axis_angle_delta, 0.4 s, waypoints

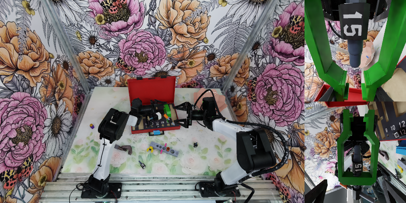R 337 -92 209, 14 98 -15, -34 -10 -93, 92. L 430 -39 162, 11 -99 6, -36 -10 -93, 52. Camera -137 54 881, 65 -1 -76, -1 -100 1

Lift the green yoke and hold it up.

right position: 0.1 0.5 -0.2; rotation: -0.48 0.21 0.85 0.2; gripper: 9.2
left position: -0.1 0.0 0.2; rotation: -0.08 -0.64 -0.76 0.4; gripper: 1.1
